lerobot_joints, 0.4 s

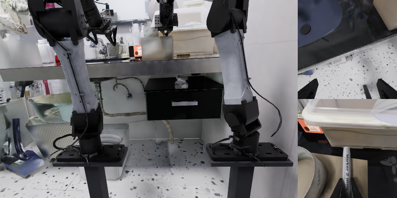R joints 36 104 128 -61 30 19, 423 -29 864, 86 1 -52, 2 -100 1, 14. L joints 9 77 108 -83 11 28, 290 242 828, 62 -9 -78, -33 -93 -16, 94. Camera -406 6 760, 96 8 -27, 7 -100 -6
{"right_j1.pos": 35.8, "right_j2.pos": 103.6, "right_j3.pos": 128.1, "right_j4.pos": -60.6, "right_j5.pos": 29.7, "right_j6.pos": 18.9, "right_grip.pos": 15, "left_j1.pos": 8.9, "left_j2.pos": 77.1, "left_j3.pos": 107.8, "left_j4.pos": -83.1, "left_j5.pos": 10.6, "left_j6.pos": 27.8, "left_grip.pos": 100}

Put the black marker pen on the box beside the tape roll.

{"right_j1.pos": 35.7, "right_j2.pos": 103.8, "right_j3.pos": 127.6, "right_j4.pos": -61.1, "right_j5.pos": 29.1, "right_j6.pos": 18.9, "right_grip.pos": 43, "left_j1.pos": 8.9, "left_j2.pos": 77.1, "left_j3.pos": 107.8, "left_j4.pos": -83.1, "left_j5.pos": 10.6, "left_j6.pos": 27.8, "left_grip.pos": 100}
